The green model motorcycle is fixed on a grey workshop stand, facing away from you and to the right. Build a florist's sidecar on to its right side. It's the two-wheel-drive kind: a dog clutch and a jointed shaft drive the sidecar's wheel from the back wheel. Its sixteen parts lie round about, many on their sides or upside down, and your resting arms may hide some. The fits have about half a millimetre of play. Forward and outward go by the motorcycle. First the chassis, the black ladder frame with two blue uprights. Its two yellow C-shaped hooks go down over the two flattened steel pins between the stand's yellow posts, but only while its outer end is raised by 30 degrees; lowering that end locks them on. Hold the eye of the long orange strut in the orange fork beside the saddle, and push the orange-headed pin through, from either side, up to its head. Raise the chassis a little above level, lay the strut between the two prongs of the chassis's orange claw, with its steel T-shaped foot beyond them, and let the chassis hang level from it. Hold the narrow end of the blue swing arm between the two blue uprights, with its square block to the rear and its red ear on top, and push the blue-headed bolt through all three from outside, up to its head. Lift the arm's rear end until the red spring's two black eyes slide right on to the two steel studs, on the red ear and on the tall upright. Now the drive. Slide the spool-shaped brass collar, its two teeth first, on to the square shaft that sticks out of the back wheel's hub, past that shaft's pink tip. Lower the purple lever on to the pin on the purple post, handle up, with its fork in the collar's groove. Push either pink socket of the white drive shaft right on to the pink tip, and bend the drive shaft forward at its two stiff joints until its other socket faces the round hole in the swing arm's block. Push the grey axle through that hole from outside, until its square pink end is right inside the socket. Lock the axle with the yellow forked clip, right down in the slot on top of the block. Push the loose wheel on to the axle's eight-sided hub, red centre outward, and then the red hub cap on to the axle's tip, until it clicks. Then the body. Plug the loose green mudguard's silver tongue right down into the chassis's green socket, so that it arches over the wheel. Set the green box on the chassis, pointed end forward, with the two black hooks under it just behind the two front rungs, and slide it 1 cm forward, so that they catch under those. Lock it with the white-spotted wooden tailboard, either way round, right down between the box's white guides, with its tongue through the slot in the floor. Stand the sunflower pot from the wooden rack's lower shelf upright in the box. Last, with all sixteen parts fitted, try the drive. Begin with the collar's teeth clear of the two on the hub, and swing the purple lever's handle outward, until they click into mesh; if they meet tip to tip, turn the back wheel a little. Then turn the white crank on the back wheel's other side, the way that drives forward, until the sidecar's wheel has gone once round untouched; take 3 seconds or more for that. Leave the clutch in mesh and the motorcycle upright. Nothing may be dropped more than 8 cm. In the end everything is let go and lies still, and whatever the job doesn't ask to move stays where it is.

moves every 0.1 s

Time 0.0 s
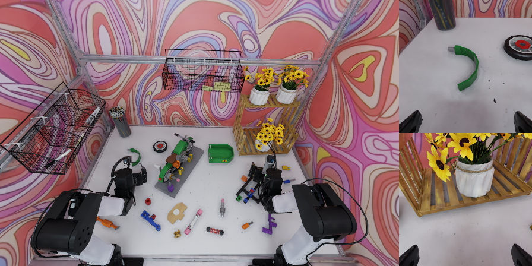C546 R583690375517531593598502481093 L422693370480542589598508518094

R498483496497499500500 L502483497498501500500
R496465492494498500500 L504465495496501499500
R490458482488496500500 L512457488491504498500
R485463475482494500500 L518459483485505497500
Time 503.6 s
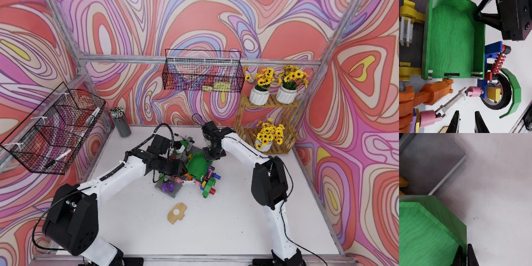C546 R518691383491596526596501529004 L489675354563575522576447462015

R500503500
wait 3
R501501501
R501501501
R501502502
R502502502499500500497
R502502503
R503502504
R504501506
R504501507
R503501507
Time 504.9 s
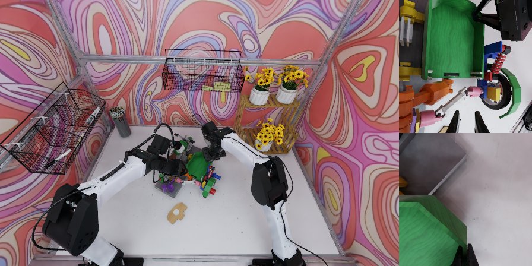C546 R518691383491596526596501529004 L489675354563575522576447462015

R504502508
R504503509
R505502511
R505502510
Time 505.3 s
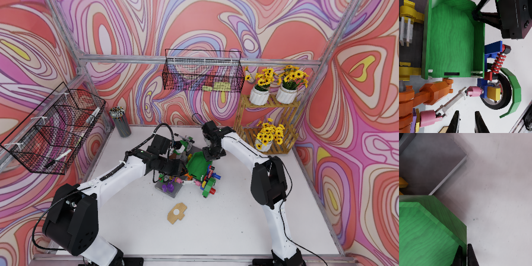C546 R518691383491596525596501529004 L489675354563575522576447462015

R504502510
R504502509
R504502508
R504503508
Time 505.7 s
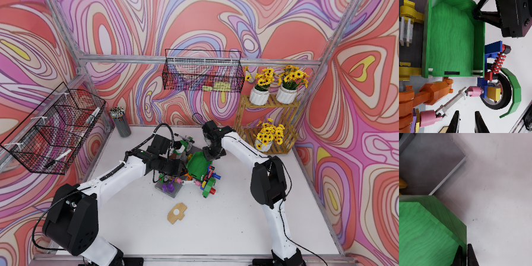C546 R518691384491596525596502530004 L489675354563575522576447462015

R504503508
R504502508
R503502506
R501500504
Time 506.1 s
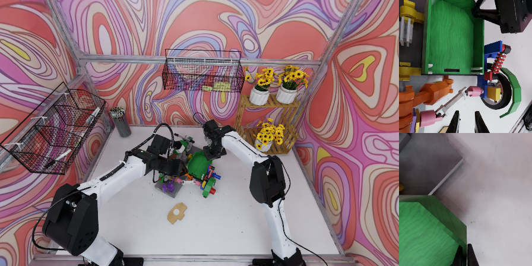C546 R519692385490597524596502529004 L489675354563575522576447462015

R501500503
R501500503
R501500503
R501500503
R501500503
R501500503
R501500503
R501500503
R501500503
R501500502
R501499503502501499497
R501499504503501499497
R502499504503501499497
R502499504
R503499505
R503499507503501499497
R503499506503501499497
R503499506503501499497
R503499506503501499497
R503499506503501499497
R503499506503501499497
R503499506503501499497
R503499506503501499497
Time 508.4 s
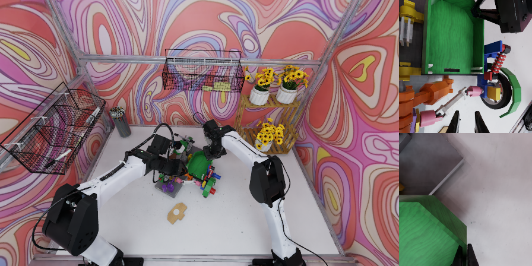C546 R519692385490597524595502530004 L489675354563575522576447462015

R503499506
R503499506
R503499505
R503499505
R503499505
R503499505
R503499505
R503499505
R503499505
R502499505
R503499505
R503499505502501499514
R503499505502501499506
R502500503
R498502493
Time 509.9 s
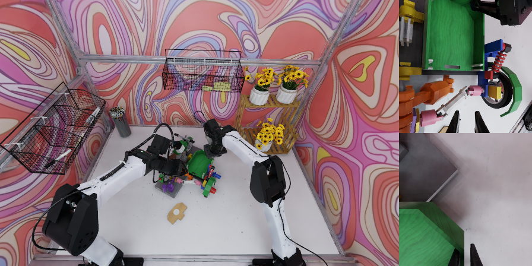C546 R520691388491595529596500529009 L489675354563575522576447462015

R500502494
R500502494
R500502494
R500502494
R501502495
R501502496
R501501497
R501501497
R501501497
R501501497
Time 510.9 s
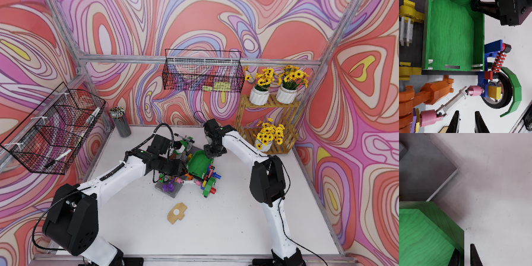C546 R520691388491596528596500529009 L489675354563575522576447462015

R501501497
R501501497
R501501497
R501501498
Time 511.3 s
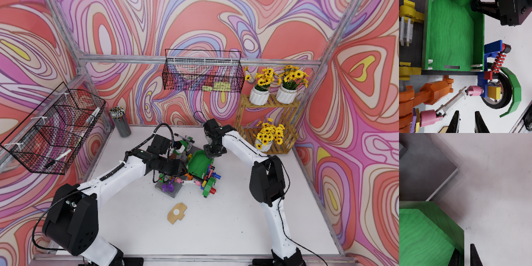C546 R520691388492596528596500529009 L489675354563575522576447462015

R501501498
R501501498
R501501498
R501501498
R501501498
R501501498
R500501498
R501501498
hold
R500500499
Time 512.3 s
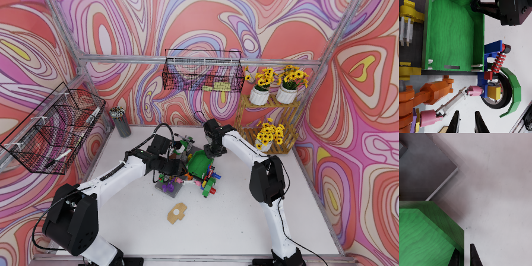C546 R520691388491596527596500529009 L489675354563575522576447462015

hold
R500500500500500500513
R500500500500500500513
R498500499500499500507
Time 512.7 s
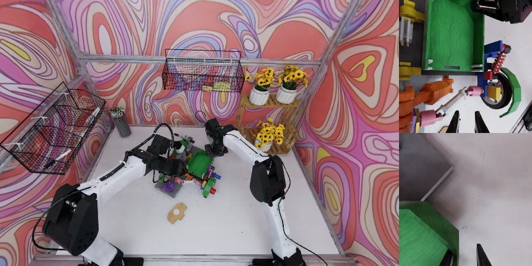C546 R521691388492596527596500528022 L489675354563575522576447462015

R494499498
R494499498
R495499498
R495499499
R495499499
R495499498
R495499499
R497499499
R497499500
R497499500
R497499500
R497499500
R497500500
R497500500
R497500500
R498500500
R498500500
R498500500
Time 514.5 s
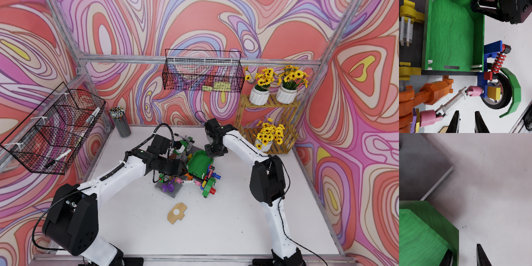C546 R521691388493596527596499529022 L489675354563575522576447462015

R500495496499500501500 L496494493500501504540
R502490491498500500500 L492488487499503507540
R502476490499500500500 L488488476498505512539
R501462490500500501500 L487487468500508515519
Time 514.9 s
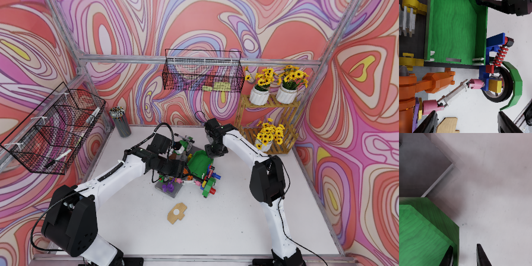C546 R522691387493596526596499529022 L487674352559578520578450463061

R501464492 L486497458499510520510
R502475492 L483507453498512523500
R504488490 L485509466498509519500
R504489491 L482513467498509520500
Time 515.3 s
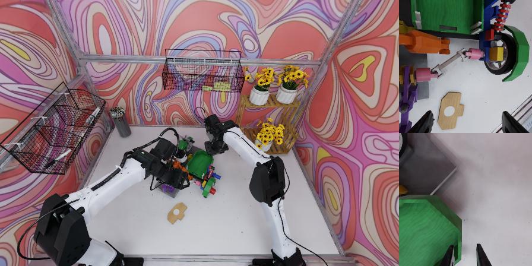C546 R521685387493596527596499529022 L485674339546588513582464455069

R503488493 L481517465497509522500
R502488495 L485514470498508518500
R501489496 L483519468497508519500
R500492498 L480524467497508521500
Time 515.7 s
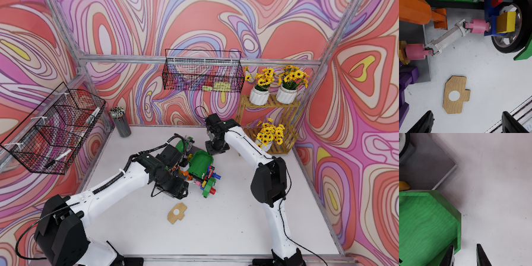C546 R522682386492596527596499529022 L483678331532594508583476449069

R500498498 L479528466497509523500
R500504499 L481528466497510522500
R500506499 L480526474498508521500
R500505500 L481526480498507519500
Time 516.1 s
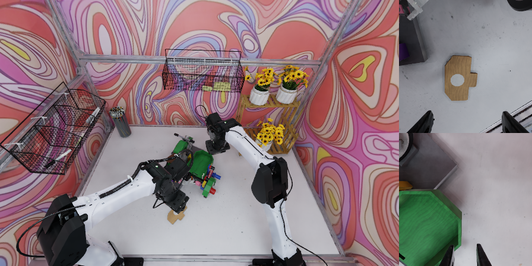C546 R522681385492596527596500529022 L480685322516599504580489441070

R500504500 L483520487498505515500
R500503501 L485521491498504513500
R500503501 L487521494499504512500
R500502501 L490520495499504511500
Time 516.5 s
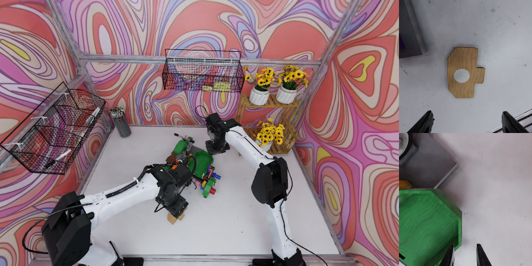C546 R522681385492596527596500529022 L478690319507600503579496439070

R500502501 L491519495499504509500
R500502501 L491516497499503506500
R499502501 L490514496499502505500
R500502501 L490514496499502505500
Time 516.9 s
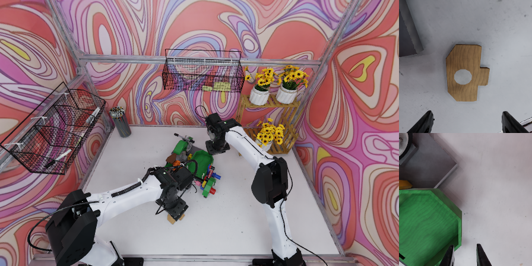C546 R522681385492596527596500529022 L477694319504600502578498438070

R500502501 L491513496499502505500
R500502501 L491513496498502505500
R500502501 L492510497498502505500
L492508497498502505500
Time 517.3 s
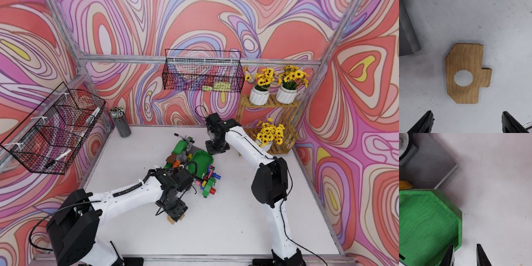C546 R522681385492596527596500529022 L476696318504600502578498438070

L492507497499502504500
L492506496499502504500
R500502500 L492506496499501504500
L492505496499501504500
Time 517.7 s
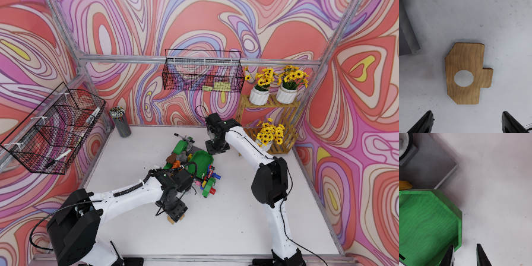C546 R522681385492596527596500529022 L476696318503600502578499437070

L493504497499501504500
L494503498499501503500
L496502498
L497502498
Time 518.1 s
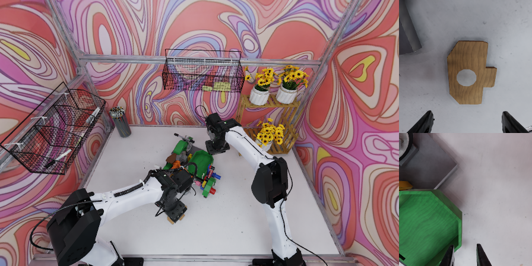C546 R522681385492596527596500529022 L475697318501600502577500437070

L498501498
L498501498
hold
hold
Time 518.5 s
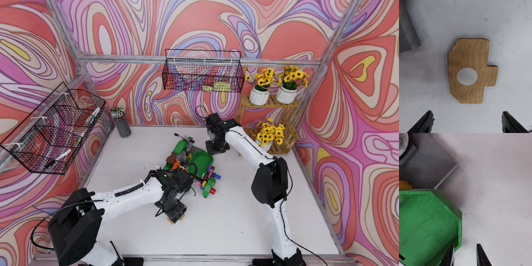C546 R522681385492596527596500529022 L475697318500600502577501437070

hold
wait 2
L503507503501500499496
L504513504501501498500
L504513504
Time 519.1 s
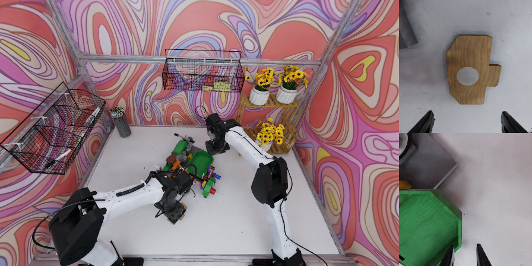C546 R522682385492596527596500529022 L474700317499600500577501436068

L506513505502501497500
L507511507503500496500
L507512506502500496500
L506510506502500497500
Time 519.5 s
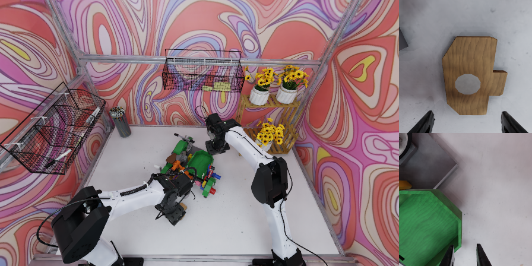C546 R522682385492596527596500529022 L474703317499600501577501436068

L505509505
L504508503501500498500
L502508502500500499500
L502507502
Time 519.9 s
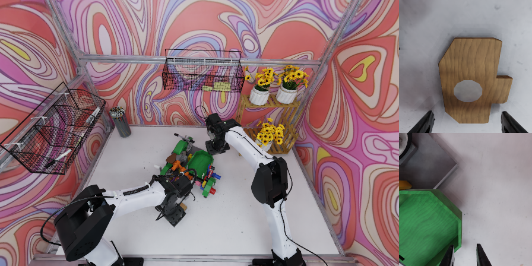C546 R522682385492596527596500529022 L474706317499600500577501436068

L503504502
L503502502
L504500503
L504500503
L504500503
L504500503
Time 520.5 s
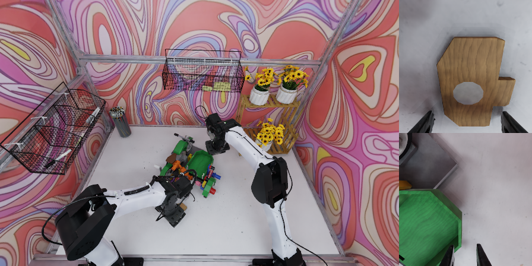C546 R522682385492596527596500529022 L474707317499600500576501436068

L504500503
L503500502
hold
hold
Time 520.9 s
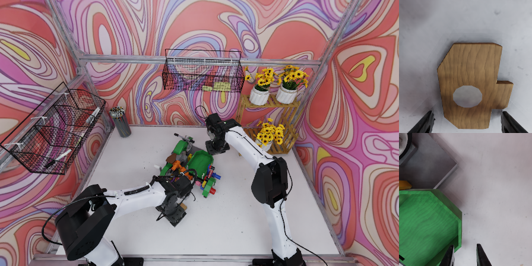C546 R522682385492596527596500529022 L474707317500600501576501436068

L500500500499500500460
L500500500499500500460
L500500500499500500460
L498502499499499501470
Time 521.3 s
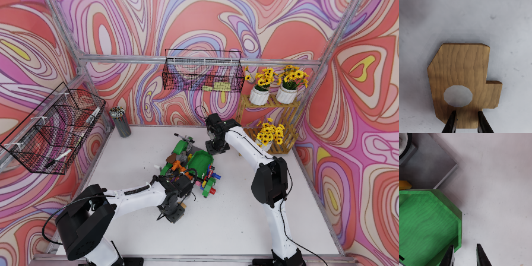C546 R522682385492596527596500529022 L475707318501600501576500435011

L498501499499499501480
L498501499
L498501499
L498501499
L498501499
hold
L498500500500500501540
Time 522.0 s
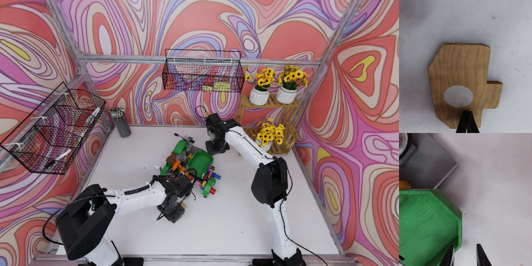C546 R522682385492596527596500529022 L475707318501600501577500436007

L496499501500501501540
L495500502500501501540
L494500504501500501531
L493500504501500502524
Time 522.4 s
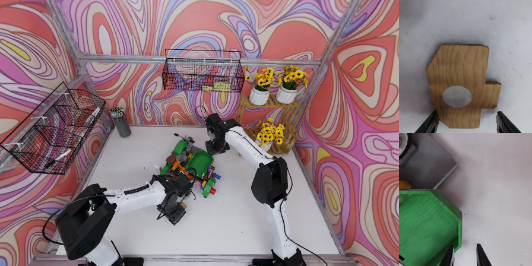C546 R522682385492596527596500529022 L475707318502600500577498436062

L493500505501500502509
L494499504
L496498503
L497497502
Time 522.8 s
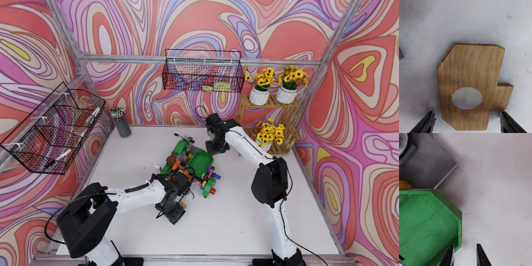C546 R522682385492596527596500529022 L473707319501600499578499437066

L498497502
L499498502
L500500503503501500500
L500501502
L499502501502501500500
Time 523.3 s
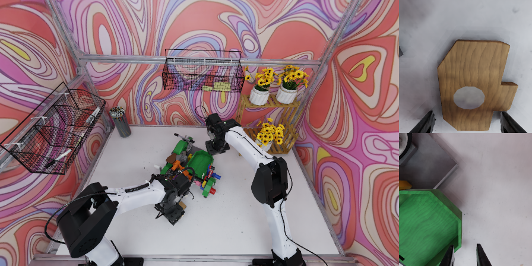C546 R522682385492596527596500529022 L473708318500600499578499437066

L500500502
hold
hold
hold
L500500502
hold
hold
L500500502
L500500502
L500500502
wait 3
L500500502502501500460
L500500502502501500460
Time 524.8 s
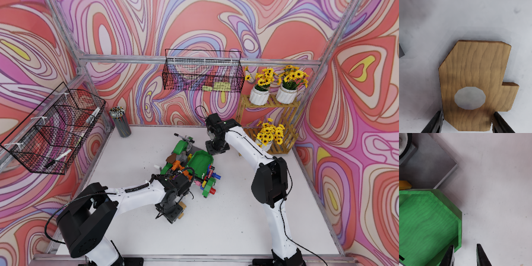C546 R522682385492596527596500529022 L472708319500600499578500437048

L501500501501501499460
L501500501501501500460
L501500501501501500460
L501500501502501500460
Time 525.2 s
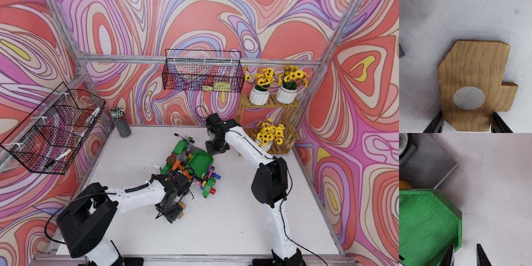C546 R522682385492596527596500529022 L472708319500600499577500437047

R499490494500496501500 L499497499500501501490
R497480488499492503500 L496494496
R495472477498485505500 L500485496
R492464468498478507500 L504475497502501499490
R490458460499474508500 L508470496506504500490
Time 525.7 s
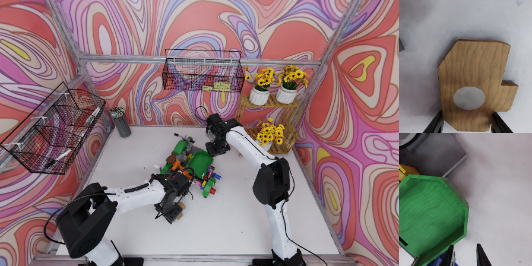C546 R521679380487597522592503539022 L472707318498600499577500436047

R488455456499472510500 L512465498510506501490
R485460453498471510500 L514467500515510503490
R485467452497470510500 L512470503518510505490
R485472450497470509500 L509473505520511506490
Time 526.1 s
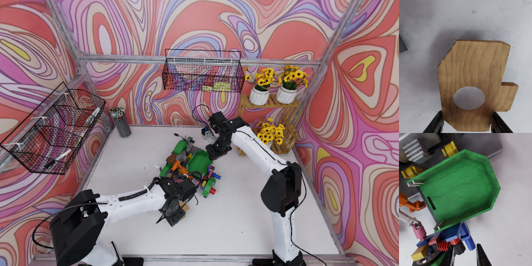C546 R517671369475596515579511561022 L475701316495599510568511428047

R486473449496470510500 L508472508522511506490
R486472449497470510500 L508471510523511505490
R486472448497470511500 L509471511524512505490
R486475447497471511500 L508472512524513506490
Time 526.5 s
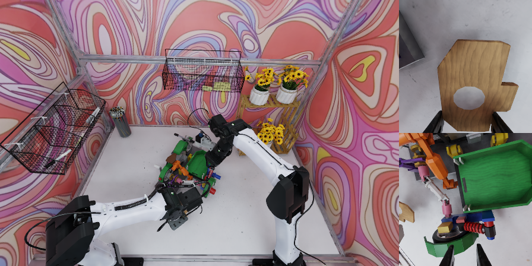C546 R513667356466594504559518578022 L477696317491595530556529423047

R485477446496471511500 L508473512524513506490
R485479446496471511500 L509473513524513506490
R485481446496471511500 L509473512525514506490
R486491446497474511500 L510473512524514505490
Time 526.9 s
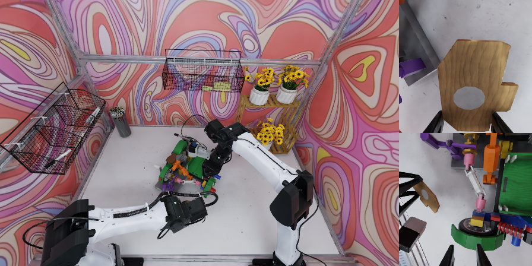C546 R508665343461591490536525590022 L479692318489587549541549423047

R485498448497478510500 L510473512524513504490
R488498460498484509500 L509475512520510502490
R489491478500490509500 L510474512520510502490
R493486491502494508500 L511473512521512502490
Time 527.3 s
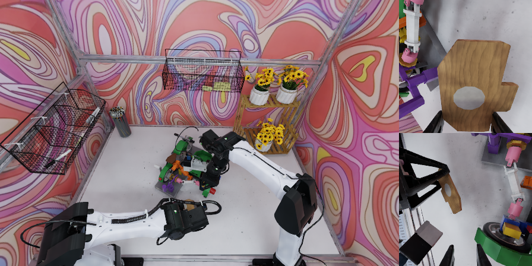C546 R505668332460590481522529593022 L480689320491577563527563427047

R497484494502497507500 L513471511523514503490
R498485493501497506500 L514470511524515503490
R499485492500497506500 L515468512525515503490
R499485492500497506500 L516468513525514503490
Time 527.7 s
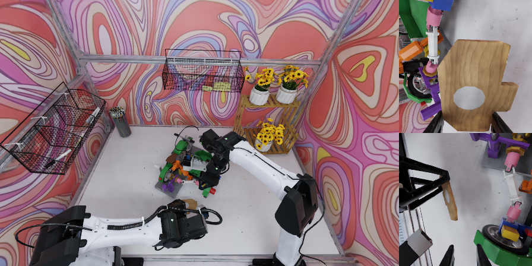C546 R504667332458589482520529594022 L482686322497564577511577437047

R500487493500498505500 L517467513526514503490
R501492495500499503500 L518466513526515502490
R501498497 L518465512526515501490
R501502499 L519463512526515501490
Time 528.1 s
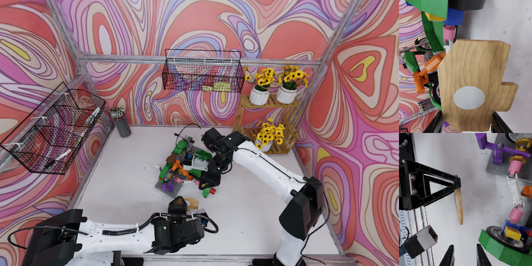C546 R504664331455587482517529594022 L484684325506548588493588452047

R501503500 L521462513521512498490
R501502500 L522464513517508496490
R501502501 L520465513513505493490
R501502501 L516470512510503493490
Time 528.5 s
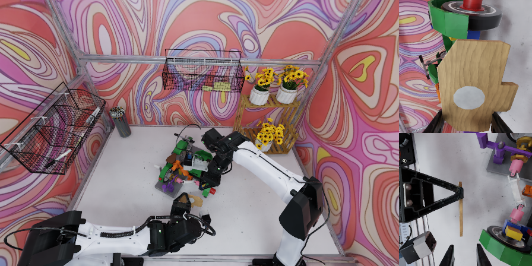C546 R504664330455587481517529594022 L488679328514537592486593465047

R501502501 L511475512508502494490
L511477511508502494490
L511480510507502494490
L510483507505502494490
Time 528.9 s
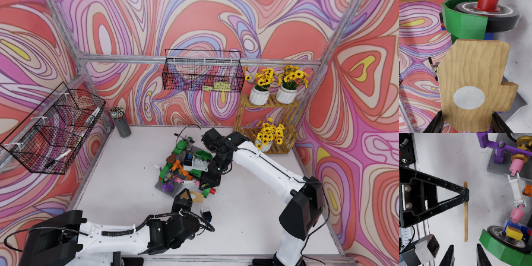C546 R504664330455587481517529594022 L489677330516532593484594470047

L510484504504501493490
L509486502503501493490
L508487502502501493490
L507488501502501493490
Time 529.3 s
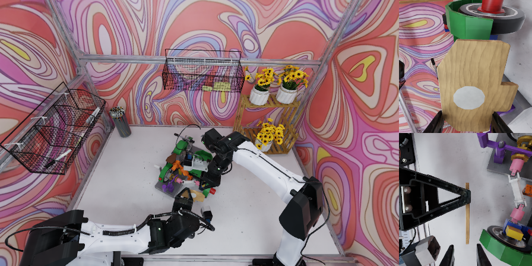C546 R504664330455587481517529594022 L490676331516531594484595472047

L507488501502501493490
L506489501502500493490
L505491501501500495490
L503493500501500496490
